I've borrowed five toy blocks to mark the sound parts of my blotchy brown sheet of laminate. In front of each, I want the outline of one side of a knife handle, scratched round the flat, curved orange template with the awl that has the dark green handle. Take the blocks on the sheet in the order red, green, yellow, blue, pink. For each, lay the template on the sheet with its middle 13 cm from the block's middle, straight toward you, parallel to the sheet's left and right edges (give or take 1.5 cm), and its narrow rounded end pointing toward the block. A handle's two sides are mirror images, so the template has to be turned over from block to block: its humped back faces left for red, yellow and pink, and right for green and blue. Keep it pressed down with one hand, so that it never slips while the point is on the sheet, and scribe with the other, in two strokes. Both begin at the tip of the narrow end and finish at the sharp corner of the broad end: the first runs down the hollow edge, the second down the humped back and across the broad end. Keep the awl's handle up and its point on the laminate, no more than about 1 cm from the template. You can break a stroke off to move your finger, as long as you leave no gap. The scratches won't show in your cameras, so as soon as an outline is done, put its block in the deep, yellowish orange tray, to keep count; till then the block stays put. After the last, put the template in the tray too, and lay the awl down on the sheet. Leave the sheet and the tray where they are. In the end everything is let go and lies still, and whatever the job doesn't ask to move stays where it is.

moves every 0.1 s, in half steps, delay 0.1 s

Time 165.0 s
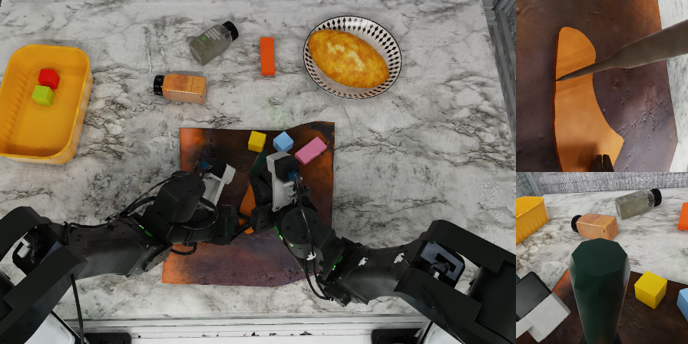C569 R500692322450526583587523545012 L498712305576561522564428474000

R498458512509504510490 L488526485490500511500
R498458512509504510490 L486528485490500511500
R498458512509504510490 L487526487490500509500
R496462511509502510490 L487526487490500509500
R497468509508502509490 L488526485490500509500
R496478507506502506490 L488526485490500511500
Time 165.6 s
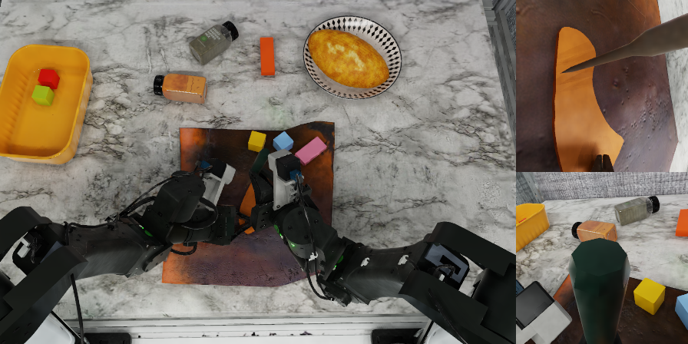C569 R500689323451523584587523544012 L498712305576561522564428474000

R497486503 L486526485490500511500
R499492504 L488526485490500509500
L488526485490500509500
L487526487490500509500
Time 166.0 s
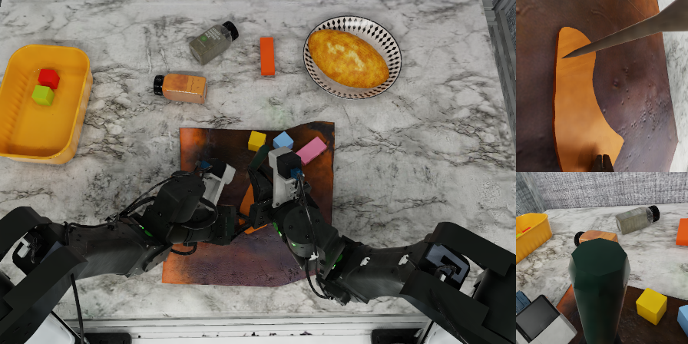C569 R500687323451520585586524544012 L498712305576561522564428474000

L486528485490500511500
L486528485490500511500
R501508490499498497490 L488526485490500509500
R506512483497496497490 L488526485490500509500
R510516478497496495490 L488526485490500509500
R513522475496496494490 L486528485490500511500
R511526474494494494490 L486528485490500511500
R510524478494496494490 L488526485490500511500
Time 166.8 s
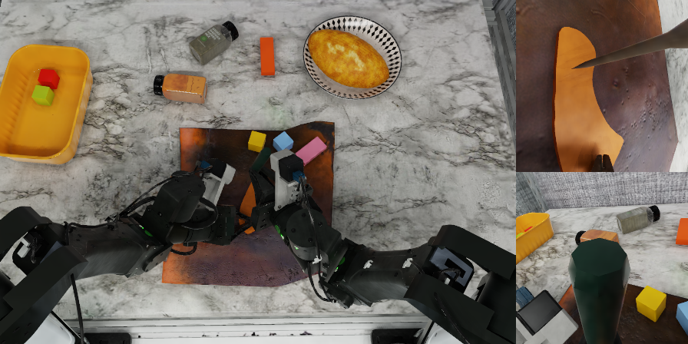C569 R500687322450520584586524545012 L498712305576561522564428474000

R508520482496496494490 L488526485490500509500
R506522483496496494490 L488526485490500509500
R508524484494496494490 L488526485490500509500
R507524485496496494490 L488526485490500511500
